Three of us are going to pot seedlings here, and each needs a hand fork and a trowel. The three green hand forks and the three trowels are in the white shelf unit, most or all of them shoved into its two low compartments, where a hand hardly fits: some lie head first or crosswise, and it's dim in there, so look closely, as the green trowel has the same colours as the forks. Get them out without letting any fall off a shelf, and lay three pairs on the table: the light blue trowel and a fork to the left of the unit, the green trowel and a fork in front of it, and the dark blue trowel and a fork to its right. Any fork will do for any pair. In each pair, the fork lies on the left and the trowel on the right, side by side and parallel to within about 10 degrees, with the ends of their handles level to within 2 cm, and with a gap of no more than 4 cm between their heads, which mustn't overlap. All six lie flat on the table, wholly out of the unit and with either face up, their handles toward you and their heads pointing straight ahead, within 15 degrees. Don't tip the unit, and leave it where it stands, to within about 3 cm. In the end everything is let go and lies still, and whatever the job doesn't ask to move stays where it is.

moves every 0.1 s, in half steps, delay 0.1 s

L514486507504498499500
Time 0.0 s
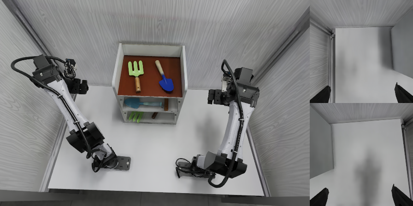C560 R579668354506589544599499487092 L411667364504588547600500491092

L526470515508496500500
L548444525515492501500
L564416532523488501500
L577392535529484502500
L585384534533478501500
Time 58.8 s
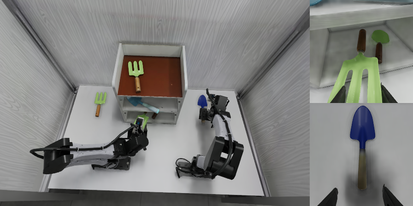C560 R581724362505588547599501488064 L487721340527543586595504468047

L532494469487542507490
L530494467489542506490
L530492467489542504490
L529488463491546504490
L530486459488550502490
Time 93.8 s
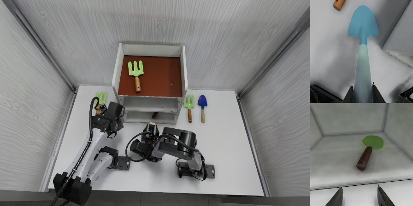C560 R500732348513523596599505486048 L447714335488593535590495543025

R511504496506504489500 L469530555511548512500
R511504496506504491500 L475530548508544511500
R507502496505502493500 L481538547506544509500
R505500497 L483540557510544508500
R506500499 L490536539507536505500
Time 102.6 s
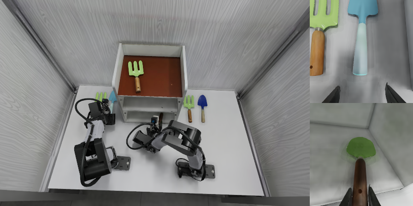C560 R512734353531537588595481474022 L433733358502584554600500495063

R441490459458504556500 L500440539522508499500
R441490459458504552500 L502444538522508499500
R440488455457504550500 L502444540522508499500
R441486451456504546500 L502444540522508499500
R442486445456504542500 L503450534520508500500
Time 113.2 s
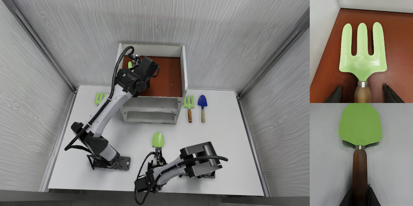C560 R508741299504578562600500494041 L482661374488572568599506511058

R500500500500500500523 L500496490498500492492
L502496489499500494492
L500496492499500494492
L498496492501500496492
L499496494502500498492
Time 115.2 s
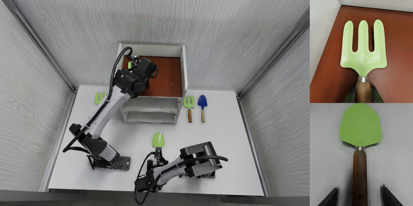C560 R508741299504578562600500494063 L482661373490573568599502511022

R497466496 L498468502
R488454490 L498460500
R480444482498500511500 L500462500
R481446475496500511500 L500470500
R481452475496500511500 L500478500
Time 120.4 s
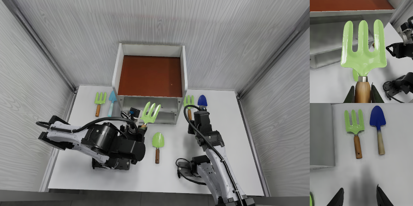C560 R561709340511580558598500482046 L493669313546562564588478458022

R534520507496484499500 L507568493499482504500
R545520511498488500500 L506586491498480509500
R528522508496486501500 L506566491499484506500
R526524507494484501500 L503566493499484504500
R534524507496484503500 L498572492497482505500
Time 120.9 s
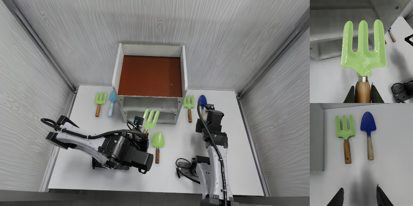C560 R570708342511579560599499483046 L493682312535565567593484467022

R547518511500486502500 L496586493498480509500
R528516508501484504500 L500566492497484505500
R520516506501484504500 L496570491497484505500
R522510508503486504500 L492580491495484507500
R530508508505488503500 L486594491494482511500
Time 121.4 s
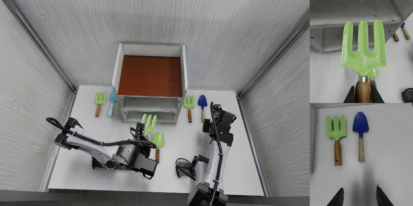C560 R580709342510579560599499484046 L491697312524567571597490477022

R520508508505488503500 L488570492496486509500
R506504509505488503500 L486570493496484509500
R496502509504490501500 L486578493495484507500
R498502509502492502500 L480594494496482511500
R499502506502494502500 L480570494496486509500
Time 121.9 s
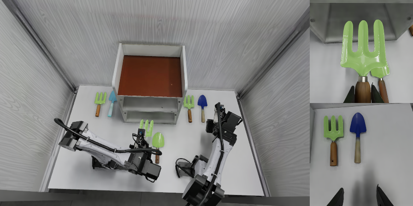C560 R582710343508579561599500487046 L489712311512569571599496487022

R499502506 L479570496496488509500
R499502504 L483572495497488507500
L477576499498488511500
L477566499498490509500
L482546500497492505500
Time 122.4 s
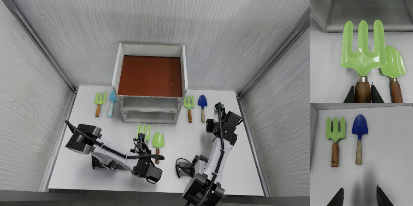C560 R582710344506578563599501490046 L487725310505570571600500493022

L484538499499494504500
L487538498499496504500
L486538501499496506500
L486534501499496506500
L486530501499498506500
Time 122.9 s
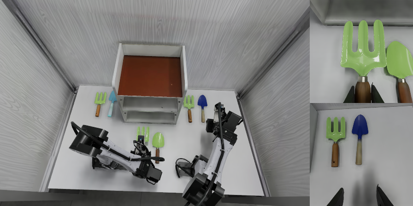C560 R582710344506578563599501490046 L487730310503571570600500495022

L486530501
L484528501
L484528501499498506500
L486522501499498506500
L488518500501498506500
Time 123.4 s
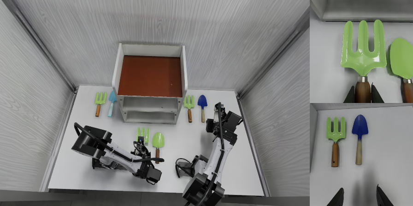C560 R582710344506578563599501490046 L486733310503571570600501495022

L488514500
L488512500
L488512502
L490512502
L490508502
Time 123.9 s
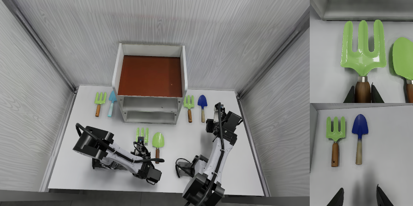C560 R582710344506578562599501490046 L485735310501571571600502496022

L494504499
L498504498
hold
hold
hold
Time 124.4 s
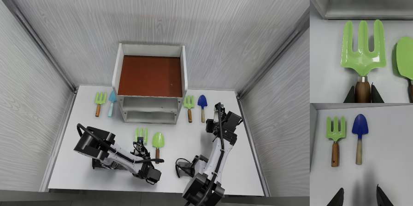C560 R582710344506578562599501490046 L485735310500571571600503497022

hold
L506512501
L511524504500504500500
L505528505
L499526506501506506500
L497514507501504506500
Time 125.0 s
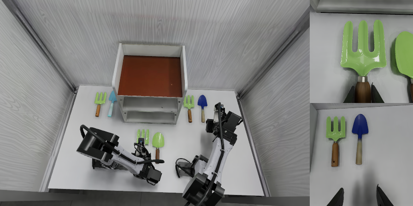C560 R582710344506578562599501490046 L486740310503572570600500496022

L497504507501504506500
L499498506503502504540
L499498506503502504540
L499498506503500504523
L499498506
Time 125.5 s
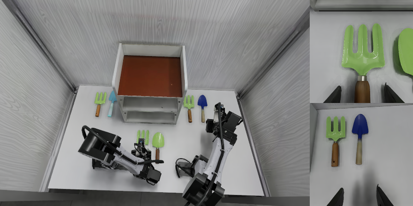C560 R582710344506578562599501490046 L486741310503572570600501495062

L501498504
L503498504
L504498501
L504498501
L504498499
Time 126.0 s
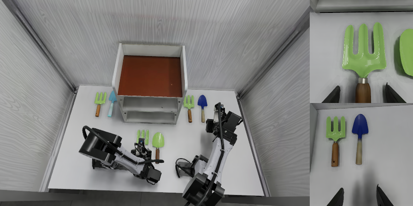C560 R582710344506578562599501490046 L486741310502571571600503495064

L504498499
L504488499
L504480497
L505466493
L510454490497500495500
L514442477496500491500
L514434469496500491500
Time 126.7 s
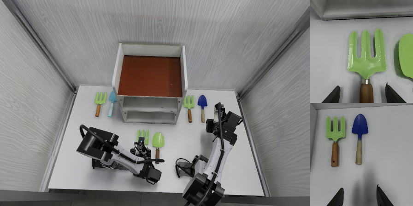C560 R582710344506578562599501489046 L484735311499570572600507495064

L514432471496498489500
L514434477493496485500
L509458484491496487500
L507480484492498489500
L503494487493498493500
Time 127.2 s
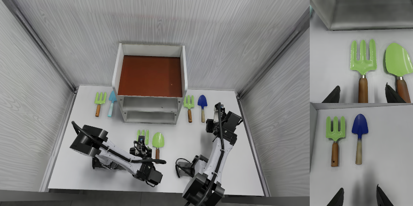C560 R582710344506578562599501489046 L486724309501569572600504494064

L502494487493498495500
L502494487495498495500
L502494487495498495500
L502496489495498495500
L501498494
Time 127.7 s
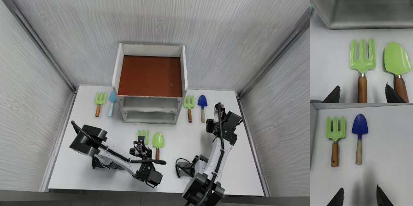C560 R582710344506578562599501489046 L486724308502570571600503495064

hold
hold
hold
hold
hold
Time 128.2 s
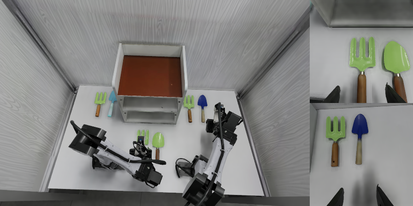C560 R582710344506578562599501489046 L486724307502571570600502495064

hold
hold
hold
hold
hold
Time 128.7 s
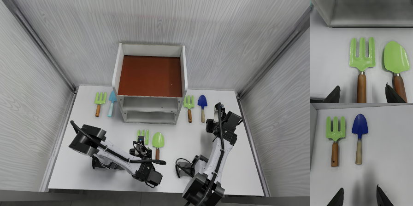C560 R582710344506578562599501489046 L486724307502571570600502495064

hold
hold
hold
hold
hold
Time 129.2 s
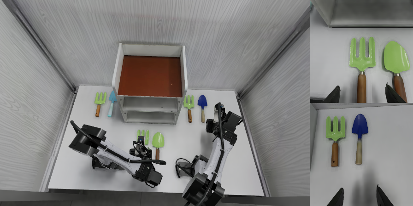C560 R582710344506578562599501489046 L486724307502571570600502495064

done
